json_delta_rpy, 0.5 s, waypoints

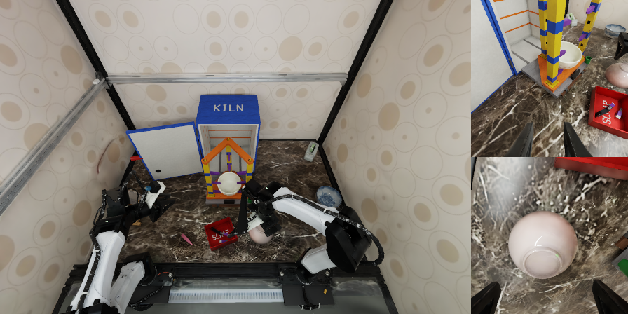R 178 -150 96, 2 -1 -100, 88 48 1, 94. L 231 222 199, 60 -68 -42, -75 -66 0, 32. Camera -145 -36 907, 64 0 -77, -1 -100 0

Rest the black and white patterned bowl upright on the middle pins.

{"right": {"position": {"x": -5.4, "y": -2.0, "z": 1.0}, "rotation": {"roll": 0.2, "pitch": 1.4, "yaw": 0.8}, "grip": 1.00}, "left": {"position": {"x": -0.4, "y": 0.0, "z": 0.2}, "rotation": {"roll": 0.1, "pitch": -0.4, "yaw": 0.2}}}
